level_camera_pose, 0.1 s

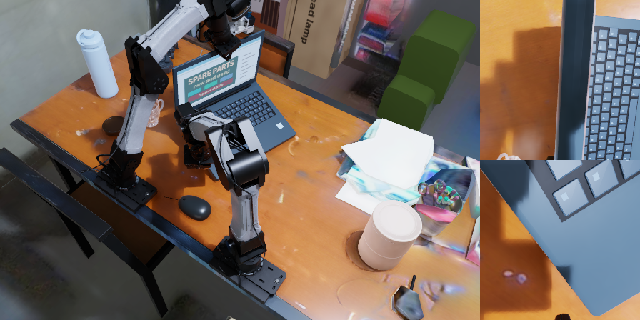R -107 948 754, 4 97 24, 100 -5 5, 0. L -42 739 1015, 12 95 30, 63 16 -76, 8. Camera 1014, 0 77 63, 100 0 0
R473737439504597524600495505000 L489685504512595530563516424008

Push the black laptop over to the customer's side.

R471736440502596527600496507000 L487691506503596528570518431000
